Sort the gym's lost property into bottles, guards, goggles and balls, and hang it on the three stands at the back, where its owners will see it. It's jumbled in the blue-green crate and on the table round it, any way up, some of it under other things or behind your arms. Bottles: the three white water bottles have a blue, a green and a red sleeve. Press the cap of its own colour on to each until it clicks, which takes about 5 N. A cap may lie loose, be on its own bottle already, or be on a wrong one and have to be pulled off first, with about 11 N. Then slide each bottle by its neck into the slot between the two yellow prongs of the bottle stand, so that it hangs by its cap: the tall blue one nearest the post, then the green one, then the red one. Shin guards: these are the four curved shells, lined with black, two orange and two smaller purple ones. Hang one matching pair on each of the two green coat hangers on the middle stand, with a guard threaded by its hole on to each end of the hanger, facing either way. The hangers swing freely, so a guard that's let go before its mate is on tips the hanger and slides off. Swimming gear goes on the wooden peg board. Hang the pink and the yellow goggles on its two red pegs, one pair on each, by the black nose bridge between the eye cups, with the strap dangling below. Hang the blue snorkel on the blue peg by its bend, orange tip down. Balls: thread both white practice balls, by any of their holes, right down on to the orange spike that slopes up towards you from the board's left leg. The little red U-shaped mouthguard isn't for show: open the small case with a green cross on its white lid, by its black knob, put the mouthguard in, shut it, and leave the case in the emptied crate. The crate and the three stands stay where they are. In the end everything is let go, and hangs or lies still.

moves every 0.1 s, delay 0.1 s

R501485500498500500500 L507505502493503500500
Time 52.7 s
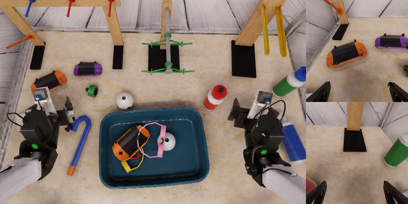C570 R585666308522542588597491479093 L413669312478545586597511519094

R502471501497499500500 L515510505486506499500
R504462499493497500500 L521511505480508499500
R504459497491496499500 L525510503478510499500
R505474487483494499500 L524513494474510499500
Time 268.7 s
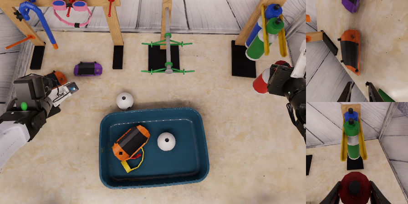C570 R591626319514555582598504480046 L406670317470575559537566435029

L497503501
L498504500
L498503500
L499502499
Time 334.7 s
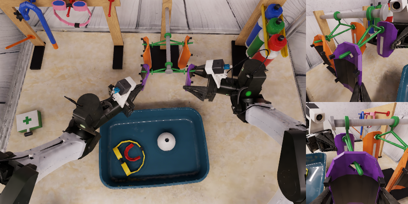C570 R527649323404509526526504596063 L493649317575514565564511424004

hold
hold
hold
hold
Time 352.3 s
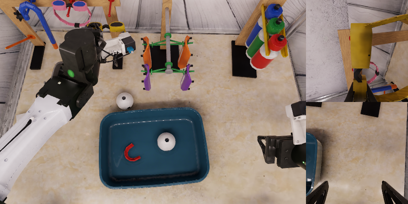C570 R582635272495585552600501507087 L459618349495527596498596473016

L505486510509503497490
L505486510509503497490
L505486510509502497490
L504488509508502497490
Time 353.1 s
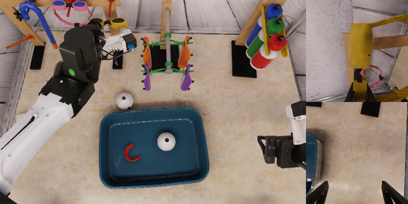C570 R582635272495585552600501507087 L460616352498521598499598479016

L500497500
hold
hold
hold
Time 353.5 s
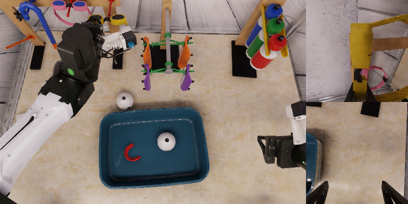C570 R582635272495585552600501507087 L460614352498519598500598481016

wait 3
L499501514
L497500528499501500490
L497502526
L495509514497501501490
L498513502496502502490
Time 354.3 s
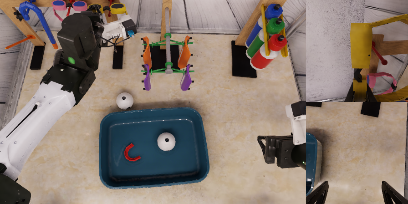C570 R582635272495585552600501507087 L460612359497517599501599483016

L502509499497502501490
L502509499497502501490
L501509499497501501490
L500509508497501501490
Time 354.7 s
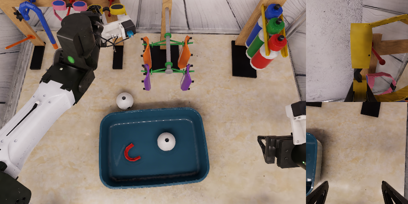C570 R582635272495585552600501507087 L460612360498518598500598482016

L499508517
L499506526
L498505529
L497503526
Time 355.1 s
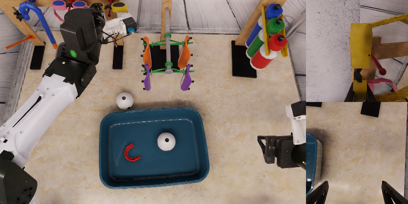C570 R582635272495585552600501507087 L460615365499520598500598480016

L498502523
L498502515
L500506508
L501510502
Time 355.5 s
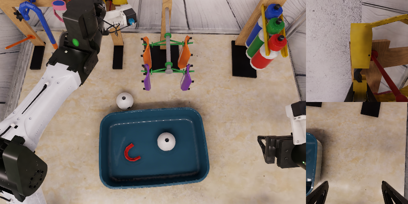C570 R582635272495585552600501507087 L460615372499520598500598480016

L501512501
L501512501
L501514501
L501514502
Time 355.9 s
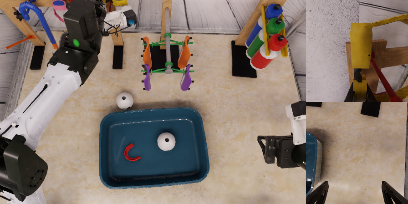C570 R582635272495585552600501507087 L460617372499521598499598479016

L502515502
L501516502
L501513501
L501510501
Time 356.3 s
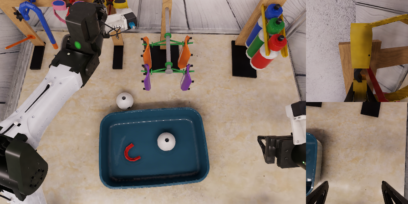C570 R582635272495585552600501507087 L460619372499521598499598479016

L501506502
L501505502
L501506501
L501506501
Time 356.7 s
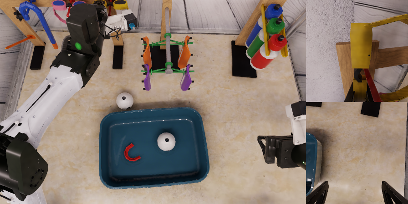C570 R582635272495585552600501507087 L460620372499521598499598479016

L501506501
L501504501
hold
hold
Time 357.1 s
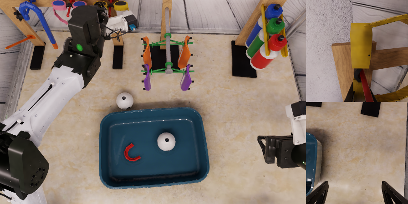C570 R582635272495585552600501507087 L460621372499520598499598480016

hold
hold
hold
L500500500500500500540
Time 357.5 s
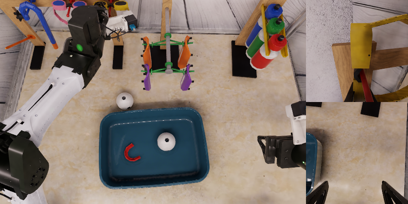C570 R582635272495585552600501507087 L460621372499520598500598480016

L500500500500500500540
L500500500500500500536
L500501499499500500509
hold
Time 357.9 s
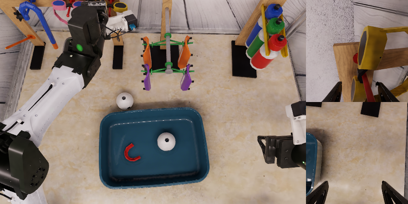C570 R582635272495585552600501507087 L460621372499520598500598480060

hold
hold
hold
L501501498
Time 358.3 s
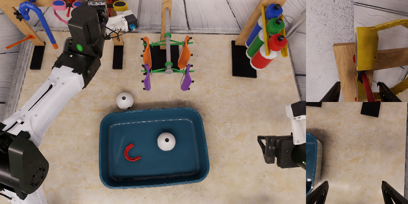C570 R582635272495585552600501507087 L460621372499520598500598480062

L502501496
L501501496
L500500497
L499496498
